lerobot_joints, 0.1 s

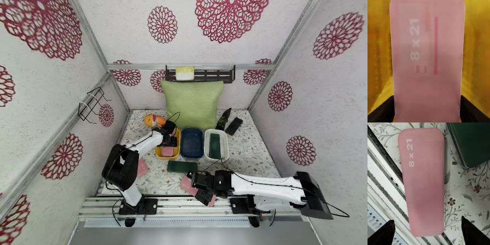R joints 77 80 56 -56 2 19, 69 -47 86, 10 14 -98, 85 -53 1, 85. L joints -24 101 70 -41 -7 -23, 357 163 65, 32 -1 -95, -2 -100 0, 76. Camera -56 58 793, 64 -1 -77, -1 -100 0
{"right_j1.pos": 76.7, "right_j2.pos": 80.1, "right_j3.pos": 56.0, "right_j4.pos": -56.2, "right_j5.pos": 2.5, "right_j6.pos": 18.6, "right_grip.pos": 99, "left_j1.pos": -24.0, "left_j2.pos": 100.7, "left_j3.pos": 70.3, "left_j4.pos": -40.9, "left_j5.pos": -7.4, "left_j6.pos": -23.0, "left_grip.pos": 88}

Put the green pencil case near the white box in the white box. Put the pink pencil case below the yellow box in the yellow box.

{"right_j1.pos": 77.3, "right_j2.pos": 79.5, "right_j3.pos": 55.0, "right_j4.pos": -54.2, "right_j5.pos": 1.5, "right_j6.pos": 17.3, "right_grip.pos": 100, "left_j1.pos": -24.0, "left_j2.pos": 100.7, "left_j3.pos": 70.3, "left_j4.pos": -40.9, "left_j5.pos": -7.4, "left_j6.pos": -23.0, "left_grip.pos": 41}
